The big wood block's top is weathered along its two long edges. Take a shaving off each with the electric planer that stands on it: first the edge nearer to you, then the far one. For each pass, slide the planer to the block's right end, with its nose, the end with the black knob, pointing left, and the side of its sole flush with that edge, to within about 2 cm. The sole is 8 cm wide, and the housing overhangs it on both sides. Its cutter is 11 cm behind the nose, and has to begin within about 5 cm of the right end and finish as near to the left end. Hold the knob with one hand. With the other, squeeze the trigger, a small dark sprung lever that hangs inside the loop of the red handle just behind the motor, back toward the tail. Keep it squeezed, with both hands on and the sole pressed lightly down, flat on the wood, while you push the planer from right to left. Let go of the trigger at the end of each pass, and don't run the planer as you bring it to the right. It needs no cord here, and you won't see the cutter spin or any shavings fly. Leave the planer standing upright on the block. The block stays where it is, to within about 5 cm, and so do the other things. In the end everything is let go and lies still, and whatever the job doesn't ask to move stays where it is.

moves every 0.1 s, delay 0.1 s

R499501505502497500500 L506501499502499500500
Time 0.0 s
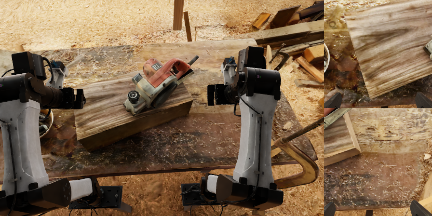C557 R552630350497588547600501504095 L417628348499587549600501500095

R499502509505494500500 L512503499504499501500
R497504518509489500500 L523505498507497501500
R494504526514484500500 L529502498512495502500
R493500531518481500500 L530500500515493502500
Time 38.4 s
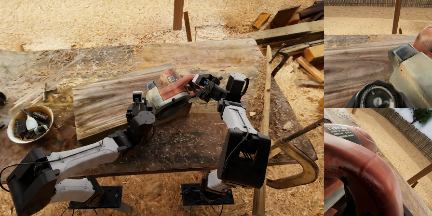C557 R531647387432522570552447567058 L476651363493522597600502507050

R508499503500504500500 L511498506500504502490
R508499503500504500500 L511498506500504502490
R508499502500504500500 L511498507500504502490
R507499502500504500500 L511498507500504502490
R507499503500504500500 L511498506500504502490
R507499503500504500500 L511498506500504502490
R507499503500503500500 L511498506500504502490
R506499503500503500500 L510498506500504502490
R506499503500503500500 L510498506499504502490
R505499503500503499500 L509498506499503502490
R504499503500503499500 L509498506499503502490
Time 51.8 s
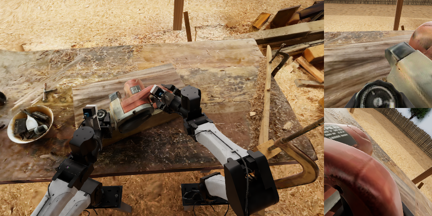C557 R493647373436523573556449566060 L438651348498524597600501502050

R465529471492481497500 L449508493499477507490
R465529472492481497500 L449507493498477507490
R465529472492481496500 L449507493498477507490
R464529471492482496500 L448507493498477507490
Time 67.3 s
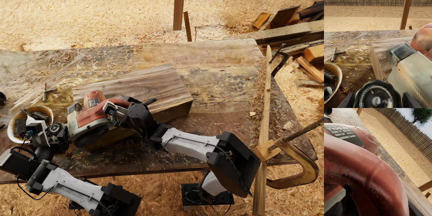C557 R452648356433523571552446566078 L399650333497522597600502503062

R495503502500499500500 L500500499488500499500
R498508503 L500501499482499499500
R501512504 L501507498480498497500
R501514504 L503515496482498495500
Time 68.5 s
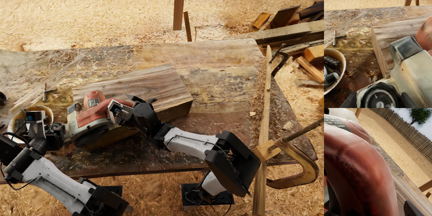C557 R456649360433521571554447566078 L398648333495548588600504503056

R499513500499499497500 L502506498496499498490
R498514499499498497500 L500505498497498498490
R497514499499498497500 L500505498497498498495
R497514499499499497500 L500505498497499498495
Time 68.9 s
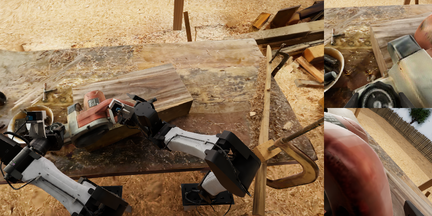C557 R456649360433521572554447565078 L398649333496549587600503503050

R498513499499499497500 L500505498498499498495
R499509499 L500505498498499499505
R499503499 L501505498
R499504499 L501505498
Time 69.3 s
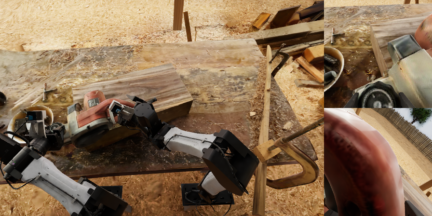C557 R456651360433522571553447566078 L398649333496550587600503503050

R499504499 L500504498
R499504499 L500505498
R500504500 L500505498
R501504500 L501504498
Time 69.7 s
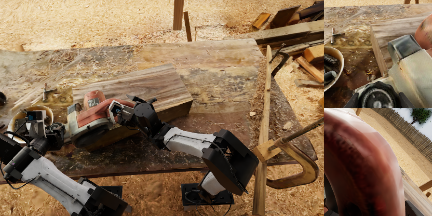C557 R456651360433522571553446566078 L398649333496550587600503503050

R501504500 L501504498
R500504499 L500504499
R500504499 L499504499
R500504500 L499504499
R501504500 L500503499
R501504500 L500503499
R500504500 L500503499
R500504500 L500503499
R500504499 L500503499
R500503500 L500503499
R500504500 L500503499
R501504500 L501503500
R500503500 L501503500
R500503499499500499460 L500503499
R500503499499500499460 L500503499
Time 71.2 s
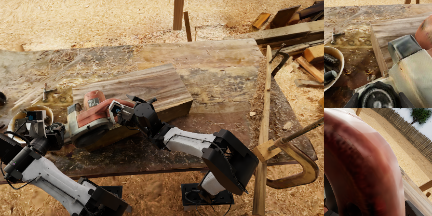C557 R456652360433522571552446566070 L398649333495550587600503504050

R501498500501500500460 L500503499
R500498498500499501460 L500503500
R500498498500499501460 L500503499
R500498498500499501460 L500503499
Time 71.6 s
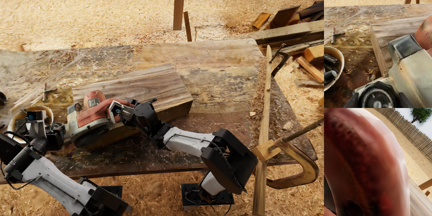C557 R456653361434523572552446566052 L398649333495550587600503504050

R500499498 L500503499
R500499498 L500503499
L500503499
R500498499 L500503499
R500499499 L500503500
R500499498 L500503500
R499499498 L500503500
R500499498 L500503499
L500503499
L499503499
R500499498 L500503499
R500499498 L500503499
L500503500
R509506504500503498490 L509499503503504497500
R517514510500506496490 L518496506507508495500
R519516511499507495490 L520495506507509494500
R520519511498507494490 L522494507508511494500
R521519513497507493490 L524494507507510494500
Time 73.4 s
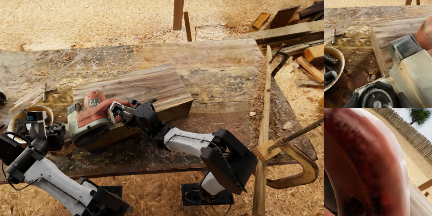C557 R456652361434521572553445565052 L398649333495549587600503504050

R523519514497506493490 L526494506507510493500
R524519516497505494490 L528494506506509494500
R525519517496504494490 L530494505506509494500
R525519518496504494490 L531494505506508494500
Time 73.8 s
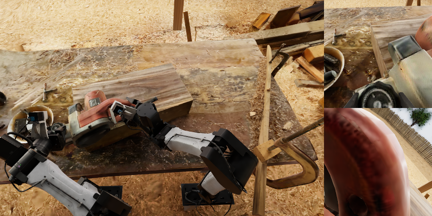C557 R457652361432520571551444565052 L400649332493548587600504506050

R525519518495504494490 L530494505506507494500
R525518519495504494490 L530494505506507494500
R525518519495504495490 L530494504505507494500
R524517520495504495490 L530494504505507495500
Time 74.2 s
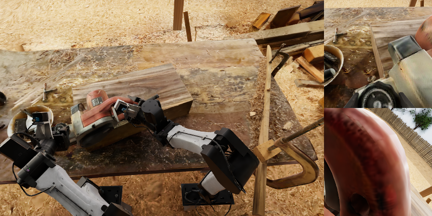C557 R459652363429520567548444567052 L403649332489548587599504510051

R524516521495504495490 L529494504505506495500
R523516522495504496490 L529493504505506495500
R522515523495504496490 L528493504505506495500
R522514525495503497490 L528493504505505495500
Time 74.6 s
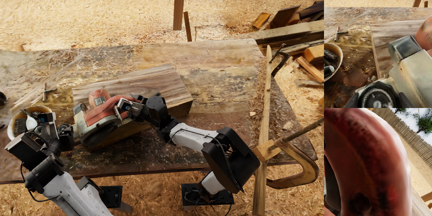C557 R461652365426520564544443569051 L406649331485548587599504515051

R521513526495503497490 L528493504505504495500
R520512527495503497490 L527492504505504495500
R520511528495504497490 L526492504506503495500
R519510529495503498490 L526491505506502494500
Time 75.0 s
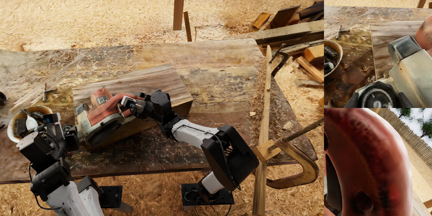C557 R463652368422520559539442572051 L410649331481547586598504520051

R519509530495503498490 L526490505506502494500
R518507531496503499490 L526490505506501493500
R518506531496504499490 L526489505506500492500
R517505532496504499490 L527489505506498491500
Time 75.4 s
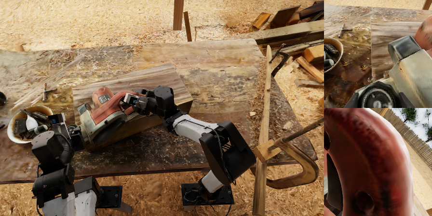C557 R463652371418520553533442574051 L414649330475547585596504526051

R516504533496504499490 L527490505506497490500
R515503534497504499490 L527491504506496489500
R514502535497504500490 L526492503505496488500
R514501536497504500490 L525493503504495487500
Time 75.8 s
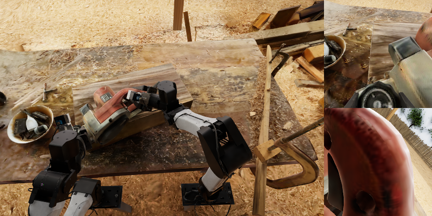C557 R464652374414520546527441576051 L418649330467545583593504535051

R514500536498505500490 L525494503503494486500
R514500537498505500490 L525495503503494486500
R514499537498506500490 L524495503503493486500
R514498538498506500490 L524496504503494486500
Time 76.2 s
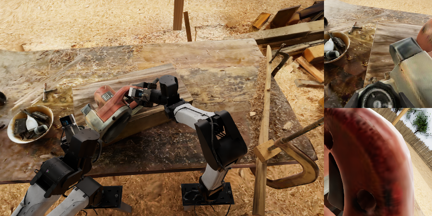C557 R464652377410520538520441578050 L421649329458544580589504544051

R515499539498506499490 L523496504503494486500
R515498539498507499490 L523496505503495486500
R516498539498507499490 L523496505503495486500
R516498539498508499490 L523497506503496486500
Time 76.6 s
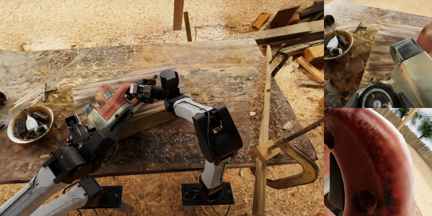C557 R463652380407520531514440579050 L424649329452543576586504552051

R517498539498509500490 L522496507503496486500
R518498539498509500490 L522496508504496486500
R519498540498510499490 L522496509504497486500
R520498540498510499490 L522496510504497486500
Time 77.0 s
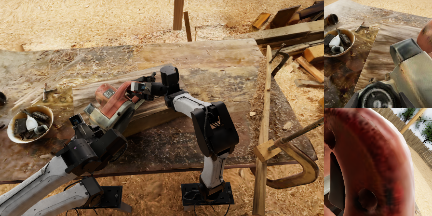C557 R463652383406520526509440580050 L426649330448542574583504556051

R521498540498511499490 L522496511504497486500
R522499540498511499490 L522496511503497485500
R523499541498511499490 L522497512503498485500
R524499541498512499490 L522496513504498485500
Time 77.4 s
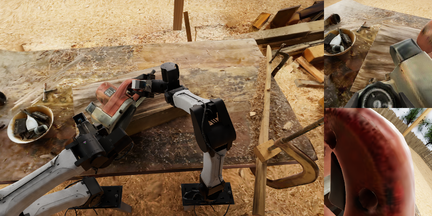C557 R463652385405520522506440580050 L428649331445542572581504559051

R525499540498512499490 L522496513504499486500
R526499540498513499490 L523496514504499486500
R527499541497513499490 L523497515504499485500
R528499541497514499490 L523497515504499485500
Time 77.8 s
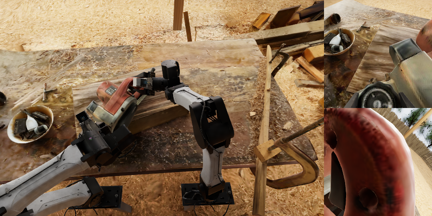C557 R463652387404520520504440580050 L430649333444542572580504560051

R529499541497514499490 L523497516504500485500
R530500541497515498490 L523497516504500485500
R531500541497515498490 L523497517504500485500
R531500542497515498490 L523497518503500485500
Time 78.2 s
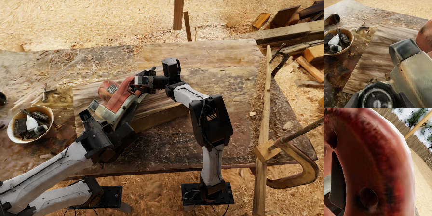C557 R464652389404520518503440580050 L432649334444541571580504560051

R532500542497516499490 L523497519503500485500
R524499532497513499490 L519498512501500486500
R517500524496511499490 L515500506500501488500
R512500518495509500490 L513501502499501489500
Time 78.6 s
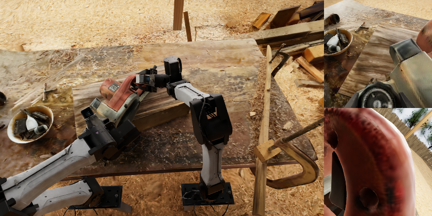C557 R465652391404520518503440580050 L433649336443541571579504561051

R509499514495508500490 L512502501497501490500
R507500511494507500490 L511503500497501490500
R505500509494506500490 L509504498496501491500
R503500507494505500490 L509504497495501491500
R501500505494505500490 L508504496495501492500
R500500503493504500490 L507505495494501492500
R498500501493504500490 L506505494494501493500
R499500502493504500490 L506505493493501493500
R500500502493504500490 L506505493493501493500
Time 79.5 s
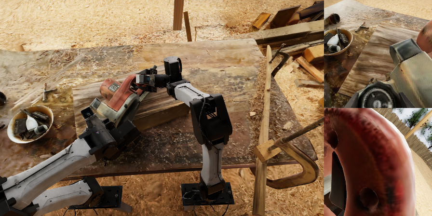C557 R465652391404520518503440580050 L433649336443541571579504561051

R500500502493504500490 L506505493493501493500
R500500502493504500490 L506505494493501493500
R500500502493504500490 L506505494493501493500
R500500503493504500490 L506505494493501493500
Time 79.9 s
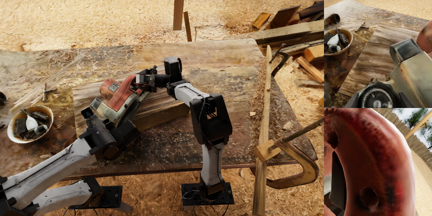C557 R465652391404520518503440580050 L433649336443541571579504562051

R500500502493504500490 L506505494493501493500
R500500502493504500490 L505505494494501493500
R500500502493504500490 L505505494494501493500
R500500502493504500490 L506505494494501493500
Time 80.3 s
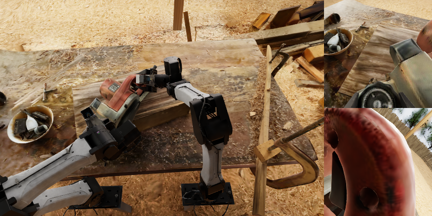C557 R465652391404520518503440580050 L433649336443542571579504562051

R500499502494503500490 L506505494494501493500
R500499502494503500490 L505505494494501493500
R500499503494503500490 L505505495494501493500
R500499503494503500490 L506505495494501493500
R508500512496508501490 L508503499499501493500
R516500522498513501490 L510500503503501492500
R519500525498514501490 L511500504504501492500
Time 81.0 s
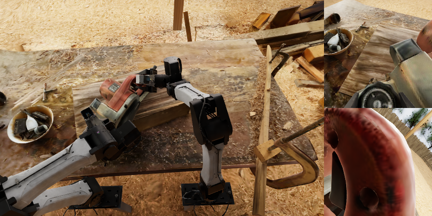C557 R465652391404520518503440580050 L433649336443542571579504562051

R522500528499515500490 L512499506505501491500
R522500529499515500490 L514499508505501490500
R524501532498515500490 L516499510505501490500
R526501534498515499490 L517499512505501490500
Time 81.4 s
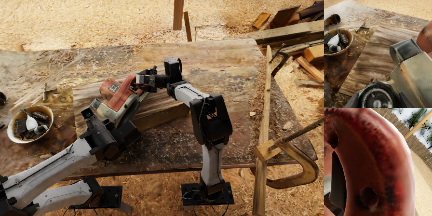C557 R465652391404519518503440580050 L433649336442541571579504562051

R528501536498515499490 L519499515505501490500
R530500539499515500490 L520499517505501490500
R532500542499515500490 L521498519505501489500
R533500544499515500490 L523497521505501489500
R535500545500515500490 L525498523505501488500
R535500545499515500490 L525498523505501488500
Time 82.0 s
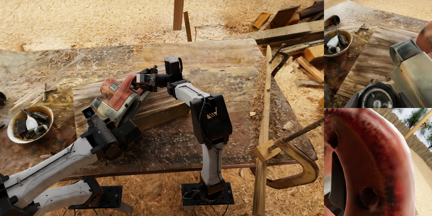C557 R466652392404520518503440580050 L433648337442540571579505561051

R535500545500515500490 L525498523504501488500
R535500545500515500490 L525498522504501487500
R535500545500515500490 L525498522504502487500
R535501544500515500490 L525499522504502487500
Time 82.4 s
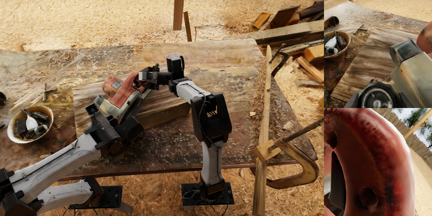C557 R468651395404520519504440580050 L435648340442540571579505562051

R535500544500515499490 L525499522504502487500
R535500544500515499490 L525500523503502487500
R536500544500515499490 L526500523503502487500
R536500544501514500490 L526501523503502487500
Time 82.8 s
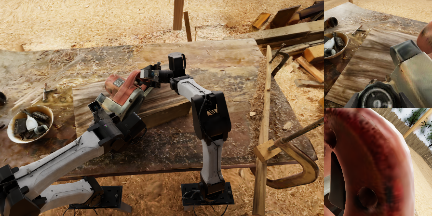C557 R470651398404520519504441581050 L437648343441539571578505562051

R536500544501514500490 L526501523503502487500
R536500543501514500490 L525501522503502487500
R536500543501514500490 L525501522503502486500
R536500543501514499490 L525501522503502486500
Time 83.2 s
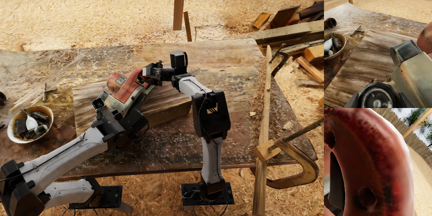C557 R472651400404520519504441581050 L439648345441539571578506562051

R537500543501514499490 L526501522503503486500
R538501543501514499490 L526501523503503486500
R538501543502514499490 L526502523503503486500
R539501543502514499490 L527502523502503486500
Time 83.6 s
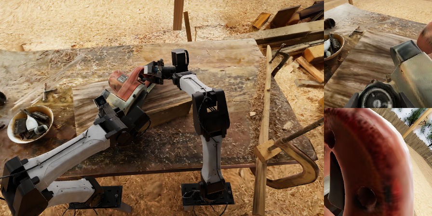C557 R473651403404520519504441581050 L440648348441539571578506562051

R539500543502514499490 L527502523502503486500
R539501542502514499490 L527502523502503486500
R539501542502514499490 L526502522502503486500
R539501542502514499490 L526502522503503486500
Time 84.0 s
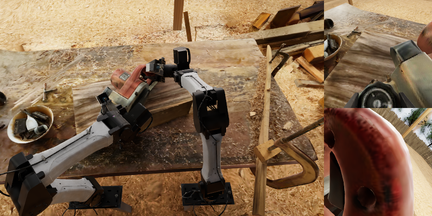C557 R475651406404520519504441581050 L442648351441539571578506562051

R539500541502514499490 L527502523503503486500
R540501541502514499490 L527502523503503486500
R540501542502514499490 L527502523502503486500
R540501541502514499490 L527502523503503485500
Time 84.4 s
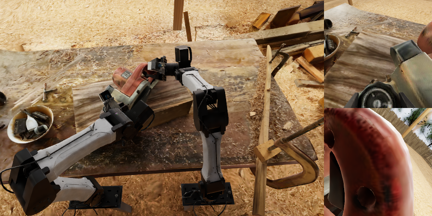C557 R476651408404520519504441581050 L444648353441539571578506562051

R540501541502514499490 L527502523503503485500
R540501541502514499490 L526502523503503485500
R541500541502514499490 L527502523503503485500
R541501541502514499490 L527502524503504485500
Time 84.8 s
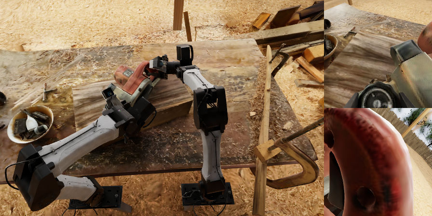C557 R478651411404520519504441581050 L445648356441539571578506562051

R541501540502514499490 L528502523503504485500
R541501540502514499490 L528502523503504485500
R542501540502514499490 L528503524503504485500
R543501540502514499490 L528503524503503485500
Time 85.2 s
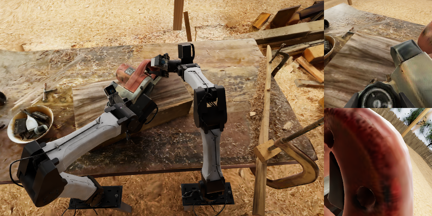C557 R480651414404519520505441581050 L447648359441539570578506562051

R543501539502514499490 L528503524503504485500
R543501539502513498490 L529503524503504485500
R543501538502513498490 L528503524503504485500
R533501529502510499490 L523504517502503487500
